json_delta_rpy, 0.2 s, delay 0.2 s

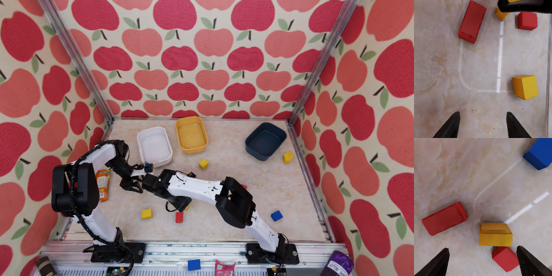R 202 77 69, 21 -11 -97, -64 -76 -5, 80. L 254 253 83, -22 -46 -86, -96 -5 28, 55. Camera -115 -41 894, 63 0 -78, 0 -100 1

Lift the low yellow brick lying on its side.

{"right": {"position": {"x": 0.1, "y": 0.4, "z": 0.0}, "rotation": {"roll": 0.1, "pitch": -0.1, "yaw": 0.0}}}
